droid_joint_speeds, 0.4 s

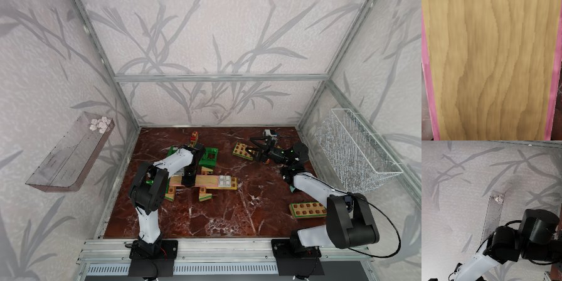R joints 8 82 42 52 -60 94, 343 -114 305, 37 92 11, 13 6 -99, 80. L joints -27 110 78 -62 -8 -114, 306 175 52, 0 15 -99, 100 -6 -1, 63. Camera -116 56 886, 64 0 -77, -1 -100 -1

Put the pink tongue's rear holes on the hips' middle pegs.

[0.00, 0.00, 0.00, 0.00, 0.00, 0.00, 0.15, 0.00, 0.00, 0.00, 0.00, 0.00, 0.00, 0.76]
